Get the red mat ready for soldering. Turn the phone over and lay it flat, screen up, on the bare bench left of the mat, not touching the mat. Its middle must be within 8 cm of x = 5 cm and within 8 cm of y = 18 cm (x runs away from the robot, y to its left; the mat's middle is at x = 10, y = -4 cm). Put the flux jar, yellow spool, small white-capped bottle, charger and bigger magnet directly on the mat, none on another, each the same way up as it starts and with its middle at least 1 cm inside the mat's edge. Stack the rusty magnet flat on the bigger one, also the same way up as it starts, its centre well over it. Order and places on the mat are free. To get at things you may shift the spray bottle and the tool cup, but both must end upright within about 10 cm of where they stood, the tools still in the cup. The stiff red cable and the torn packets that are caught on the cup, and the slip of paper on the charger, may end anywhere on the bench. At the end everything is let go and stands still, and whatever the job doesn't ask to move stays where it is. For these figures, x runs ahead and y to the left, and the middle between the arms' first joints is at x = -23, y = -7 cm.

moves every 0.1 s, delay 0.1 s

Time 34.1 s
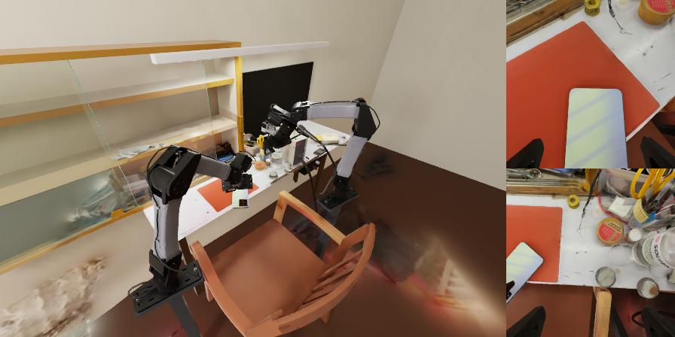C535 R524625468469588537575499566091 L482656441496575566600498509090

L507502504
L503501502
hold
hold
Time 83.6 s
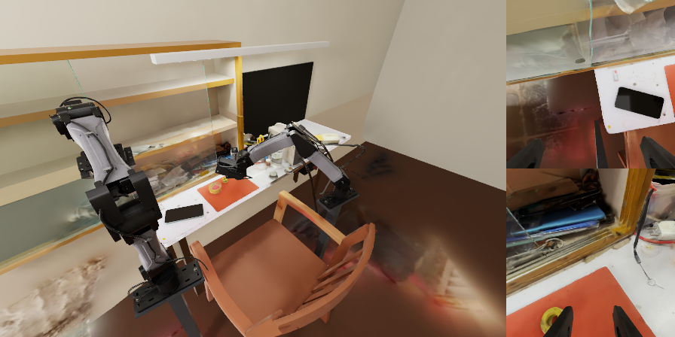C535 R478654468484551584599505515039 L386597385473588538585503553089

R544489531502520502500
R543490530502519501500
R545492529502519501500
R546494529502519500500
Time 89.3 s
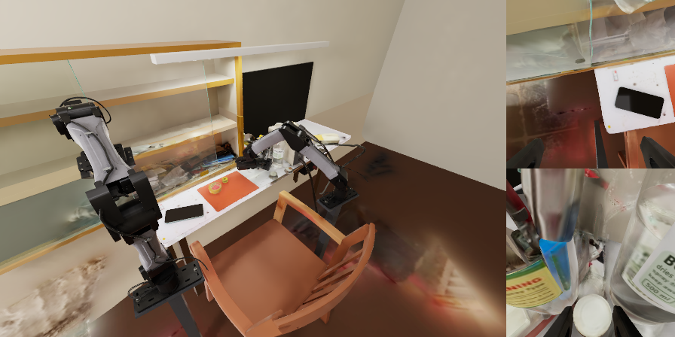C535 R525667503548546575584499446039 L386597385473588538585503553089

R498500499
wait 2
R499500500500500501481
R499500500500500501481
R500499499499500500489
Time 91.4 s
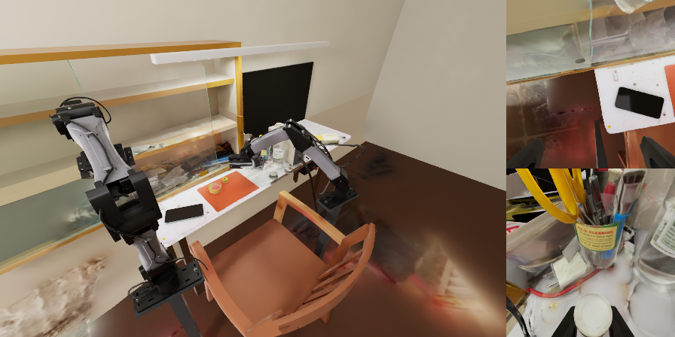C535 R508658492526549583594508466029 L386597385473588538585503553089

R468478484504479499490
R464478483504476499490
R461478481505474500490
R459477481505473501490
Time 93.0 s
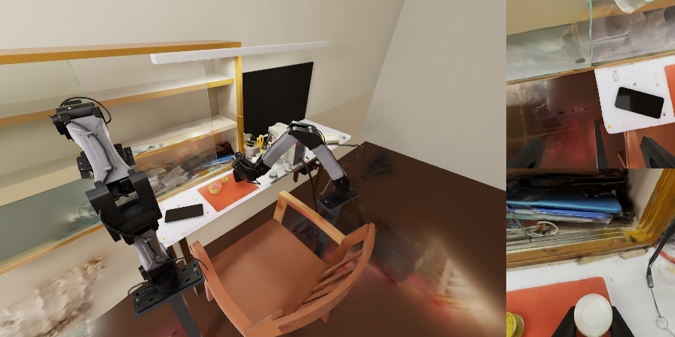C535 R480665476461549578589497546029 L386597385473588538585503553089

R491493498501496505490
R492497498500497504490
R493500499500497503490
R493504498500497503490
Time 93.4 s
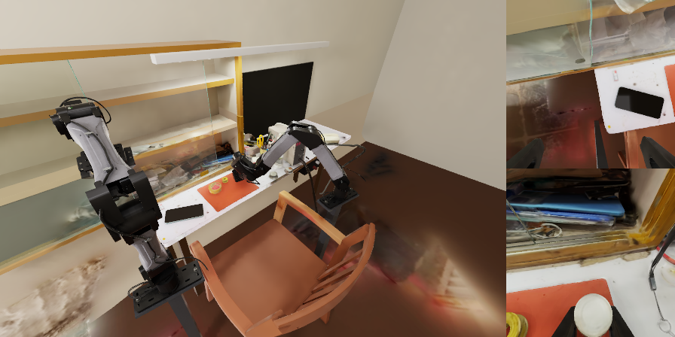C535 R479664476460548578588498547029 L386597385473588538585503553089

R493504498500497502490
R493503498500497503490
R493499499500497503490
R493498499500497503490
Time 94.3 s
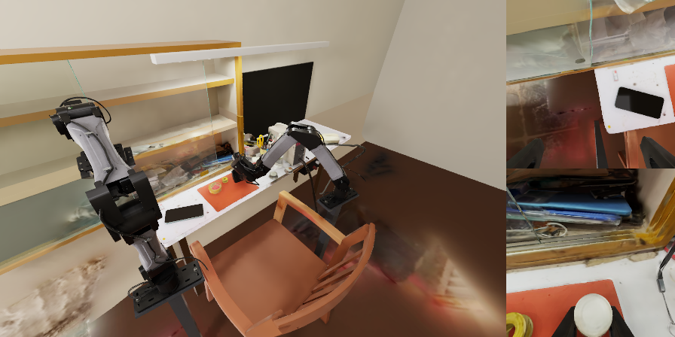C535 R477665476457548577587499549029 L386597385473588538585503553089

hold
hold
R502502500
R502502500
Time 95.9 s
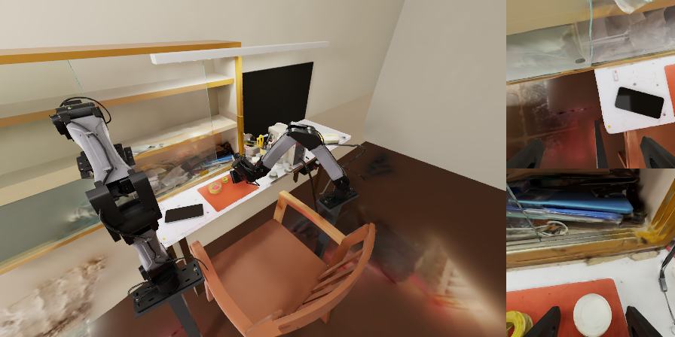C535 R477666475457547577587499549063 L386597385473588538585503553089

R499455499501500509500
R498458498501500509500
R500467497501499506500
R511470509500506502500
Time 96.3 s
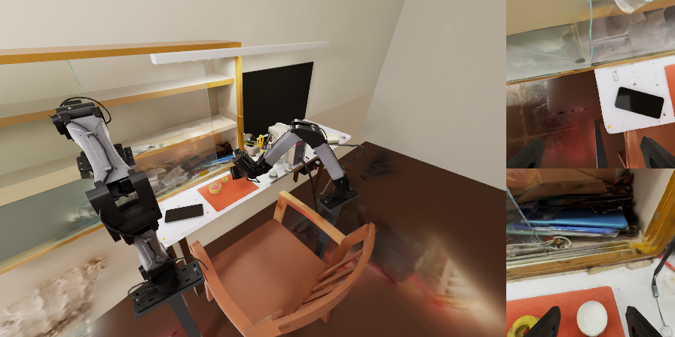C535 R477659475455545577587503549063 L386597385473588538585503553089

R519468520498513499500
R518468520498513499500
R523469528499517499508
R530474532499519498508
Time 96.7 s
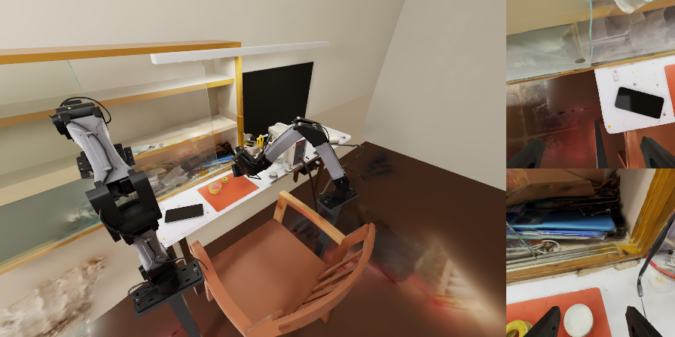C535 R481657478461548579590501544064 L386597385473588538585503553089

R529478529499517498500
R531483529499518497500
R532487527499518498500
R531488526500517498500
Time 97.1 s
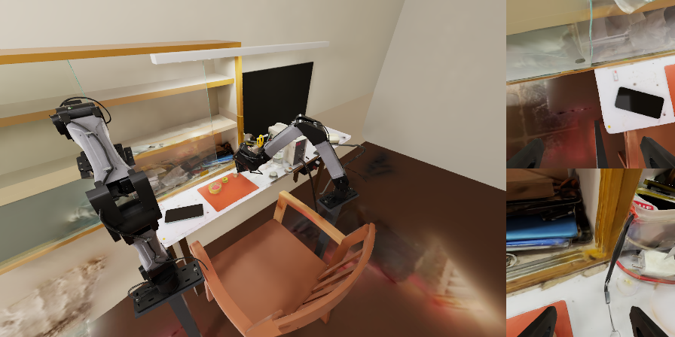C535 R489657487476552582595497530070 L386597385473588538585503553089

R524488519501513499500
R521490516501511498500
R518491514501510499500
R518491514501510499500
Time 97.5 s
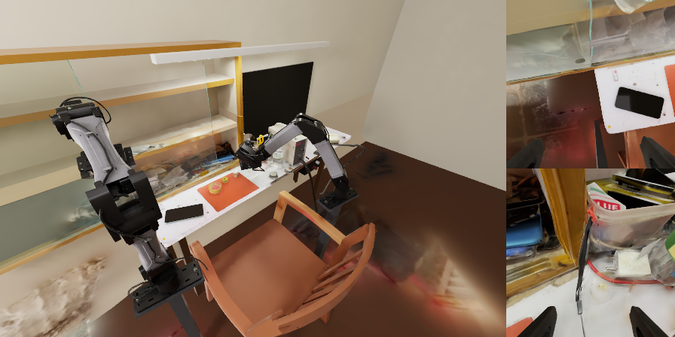C535 R495659492486554583598495520070 L386597385473588538585503553089

R517492514501510499500
R515492513502509498500
R513493511502508498500
R512494510502507498500
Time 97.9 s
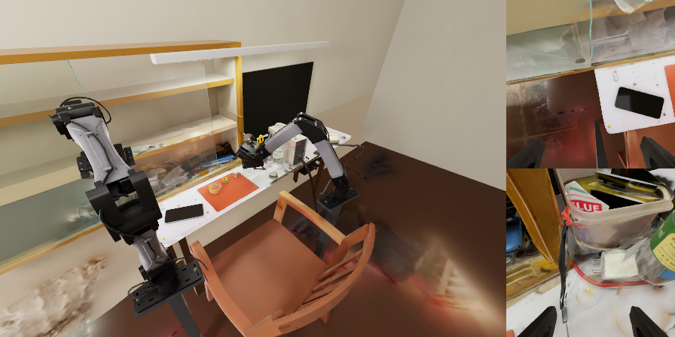C535 R499659495492555583599494514070 L386597385473588538585503553089

R512496509502506498500
R513497510502506497500
R512497509502506497500
R511497507502506497500
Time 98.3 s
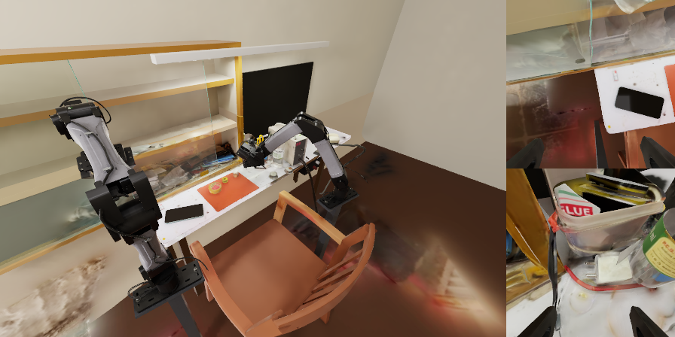C535 R501659497494555583599495511070 L386597385473588538585503553089

R509497505502505497500
R508497503502504497500
R507496504502504497500
R506496503502504497500
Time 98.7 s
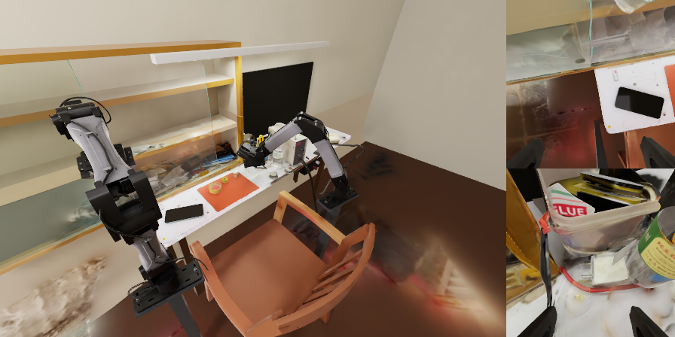C535 R502660497495555583599494509070 L386597385473588538585503553089

R505496503502503498500
R504498502
R503499501
R502500501
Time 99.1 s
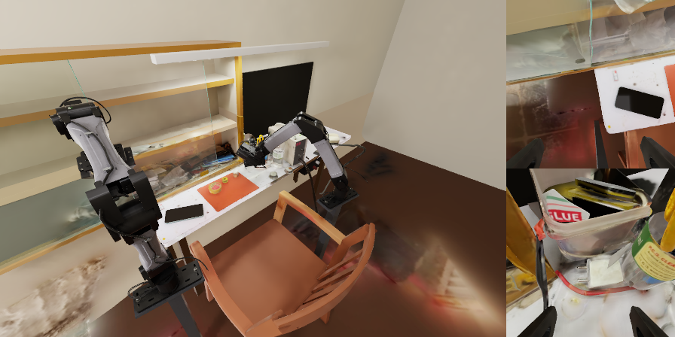C535 R503658498498553585600493506070 L386597385473588538585503553089

hold
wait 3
R501505507499501499500
R502510514499503499500
R502515520499504499500
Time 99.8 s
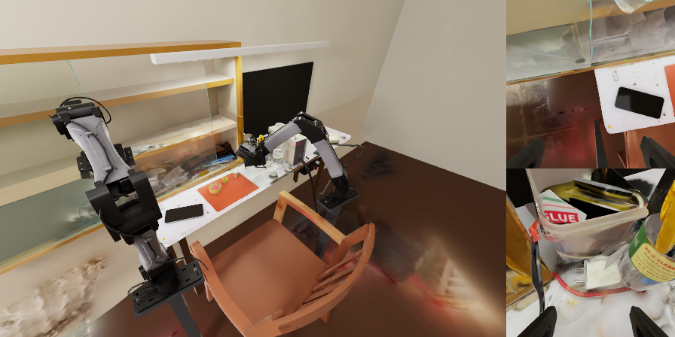C535 R503659499500553585600492505070 L386597385473588538585503553089

R501515520499504499500
R499510513
R496506510500502500500
R495505508
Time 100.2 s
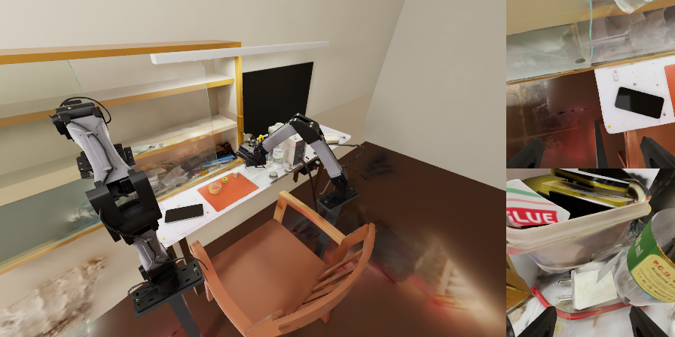C535 R505664505506554584599489500070 L386597385473588538585503553089

R496505509500501501500
R499505507
R498504507500501500500
R496503507
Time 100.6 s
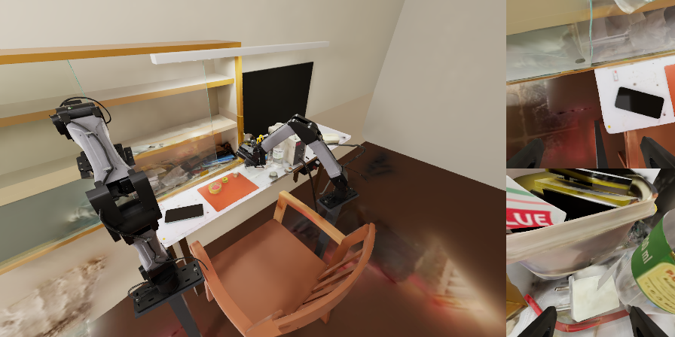C535 R506665507508554584599489498070 L386597385473588538585503553089

R496504507500501501500
R498504507
R498504507
R498503505
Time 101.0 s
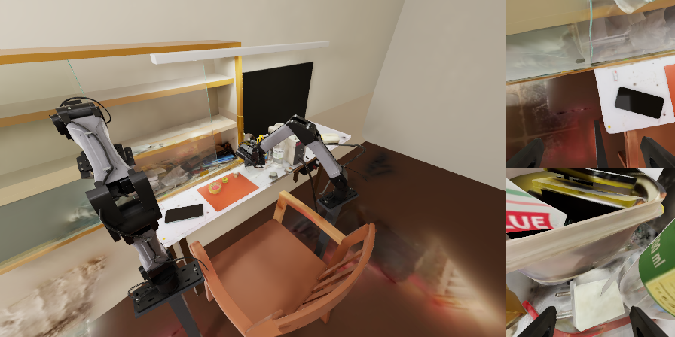C535 R505666509509554584599489497070 L386597385473588538585503553089

R497502504
R496501503
R496501503
R496500503
R496500502
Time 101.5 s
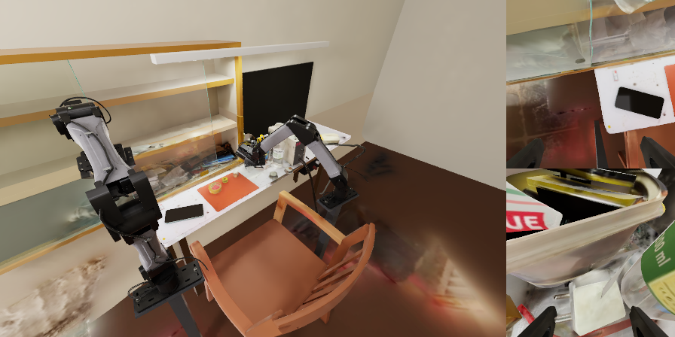C535 R505667510509554584599489496070 L386597385473588538585503553089

R497500501
R497500501
R497500500
R498501500
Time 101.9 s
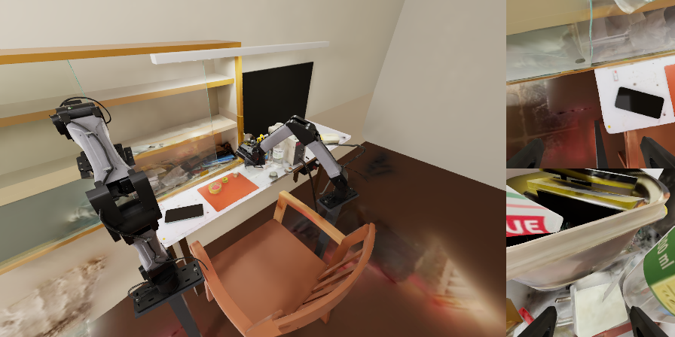C535 R505667510509554584599490496070 L386597385473588538585503553089

hold
hold
hold
hold
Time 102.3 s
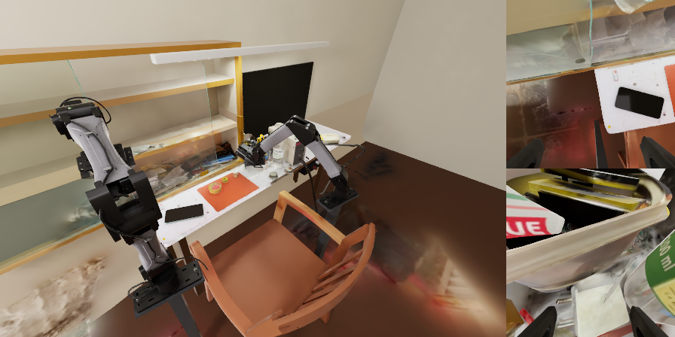C535 R505667510509553584599490496070 L386597385473588538585503553089

hold
R500500499499500500467
R500500499499501500467
R500500499500501499475
R501500499500501499475
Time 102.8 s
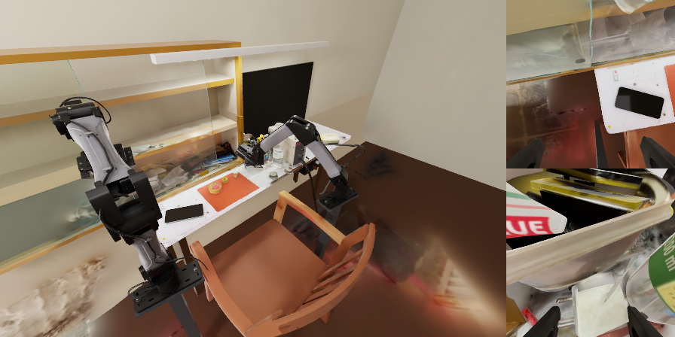C535 R504667510508554584599490497063 L386597385473588538585503553089

R502500499500501499475
R500483499501501503490
R498466499503500507490
R498464499503500507490
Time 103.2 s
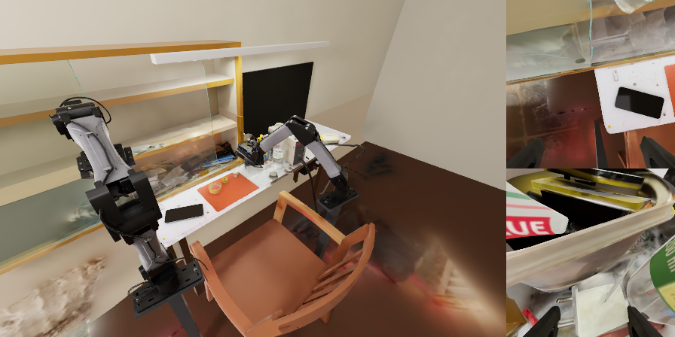C535 R504667510508554584599490497063 L386597385473588538585503553089

R498463498503500507490
R499467495503499506490
R499472493502499505490
R499475482502497504490
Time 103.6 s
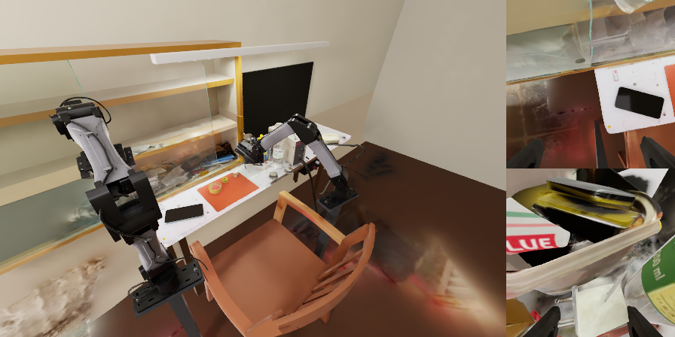C535 R504663511507554584600492497063 L386597385473588538585503553089

R498476471501494503490
R498474461501492502490
R497471457501491503490
R494471456501490503490
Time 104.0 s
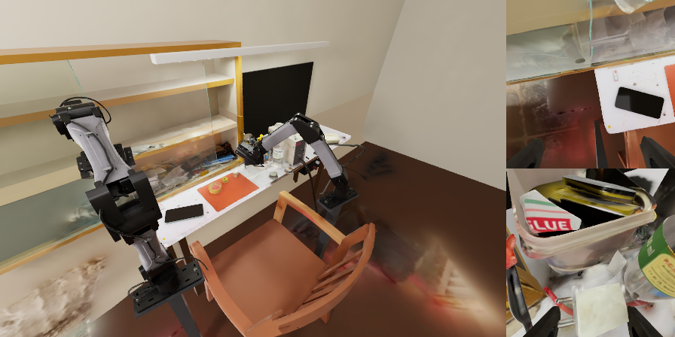C535 R502661503502554584600492503063 L386597385473588538585503553089

R492473456501489503490
R490476456501489503490
R496481469501492502490
R495482470501492502490
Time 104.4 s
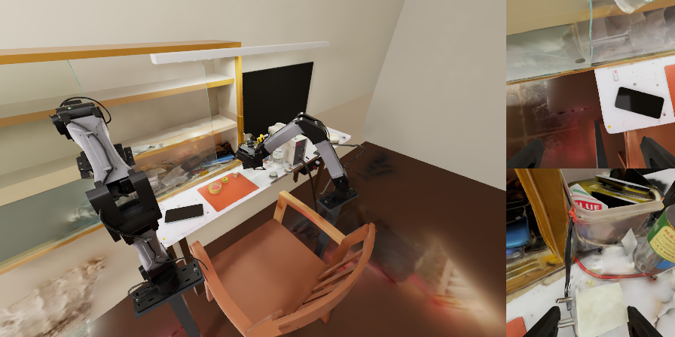C535 R498657489491554584599493515063 L386597385473588538585503553089

R494481467501492502490
R490480461501490502490
R492480467501492502490
R492481467501492502490
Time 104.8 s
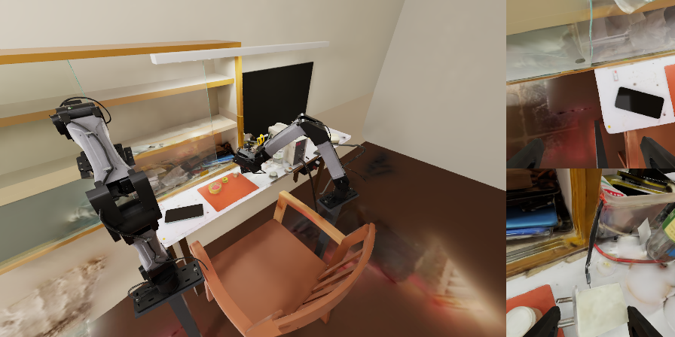C535 R494656479484554583597493524063 L386597385473588538585503553089

R492481468501492502490
R489481462501491503490
R491481470501493503490
R489482468501493504490
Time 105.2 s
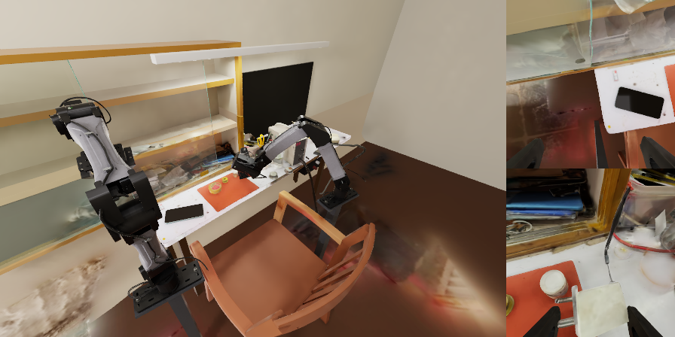C535 R491656469477554581594491532063 L386597385473588538585503553089

R487483468500493504490
R483485462500492504490
R487487469500494504490
R488494468500494502490
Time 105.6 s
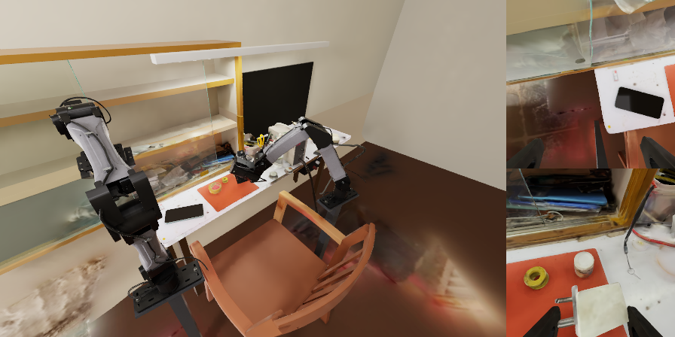C535 R486654459469554578591493540063 L386597385473588538585503553089

R489502468501494501490
R486506463501493500490
R490504470501495500490
R490505470501495501490
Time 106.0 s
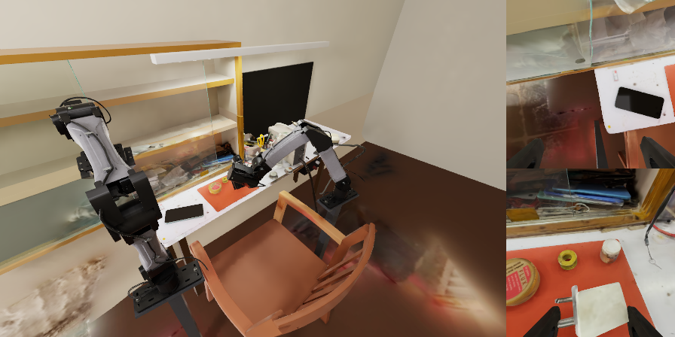C535 R482655448463554576588494548063 L386597385473588538585503553089

R491506474501496501490
R490508473501496501490
R491508473501496501490
R494503481501497501490
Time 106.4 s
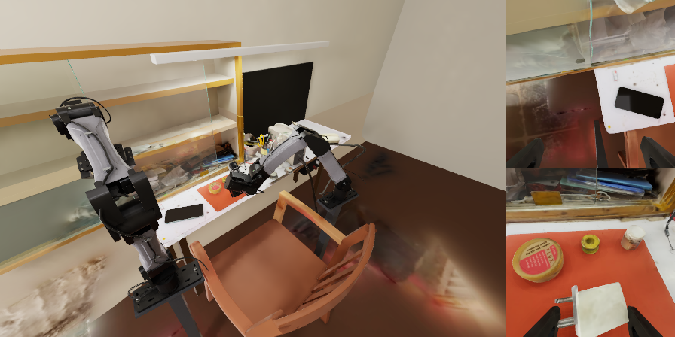C535 R478659440459554573585494552063 L386597385473588538585503553089

R497504491
R499506497501500500490
R499508498501500499490
R499508499
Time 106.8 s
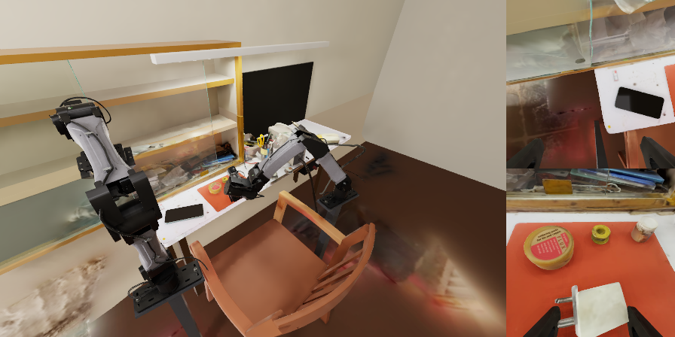C535 R478662437458555573584492554063 L386597385473588538585503553089

R498505499501500500490
R498504498
R498504498501500500490
R498505498
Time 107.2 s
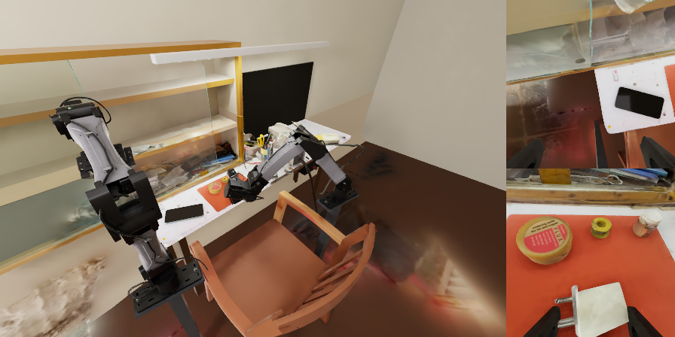C535 R478665437459555573583490554063 L386597385473588538585503553089

R497503498
R498500498
R498499498
R498499498
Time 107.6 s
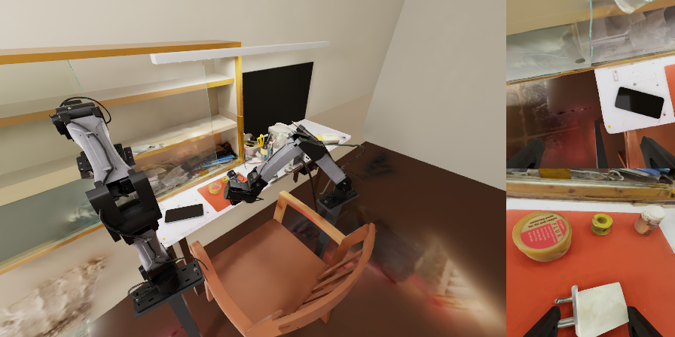C535 R478666437460555573583489554063 L386597385473588538585503553089

R498499498
R498499498
R498499498
R498499498
R498499499
R499499499
hold
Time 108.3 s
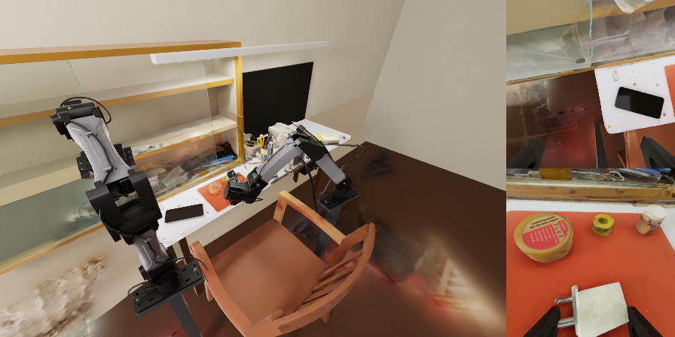C535 R477666437459555573583490554063 L386597385473588538585503553089

hold
hold
hold
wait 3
R501499501501501499527
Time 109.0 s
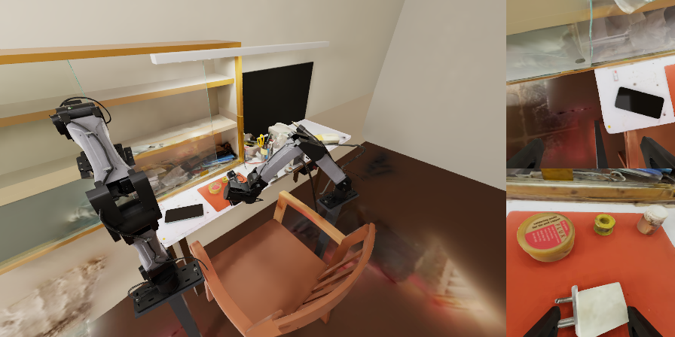C535 R477666436459555573583490554063 L386597385473588538585503553089

R501499501501501499527
R501499501501501499522
R502501500
R503503500
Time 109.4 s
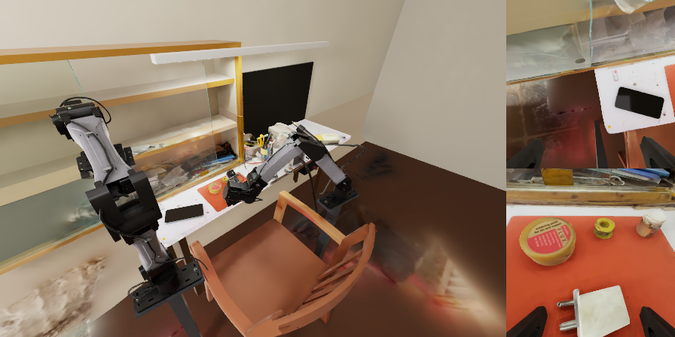C535 R477665436459553574584491554089 L386597385473588538585503553089

R502503500
R502485500499500502500
R501468500498499506500
R501462499498499507500
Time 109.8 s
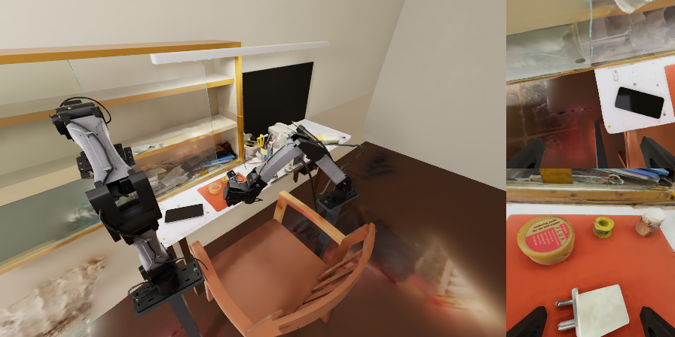C535 R477666436459554574584490553089 L386597385473588538585503553089

R501458498497499508500
R503464497498499507500
R505473496498498505500
R522467506498498503500
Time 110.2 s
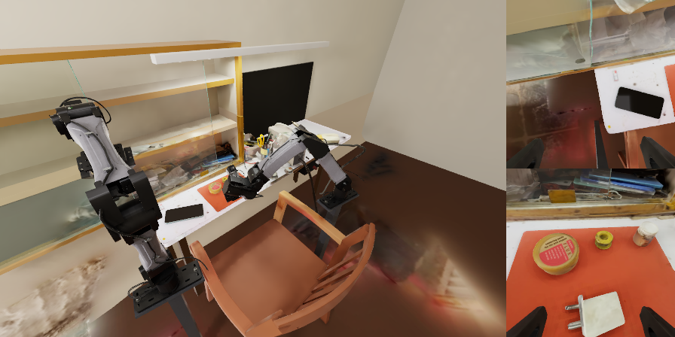C535 R476658436456552573584496554089 L386597385473588538585503553089

R537457517497498502500
R542450522497498504488
R536451521496497505488
R534463523496497504493
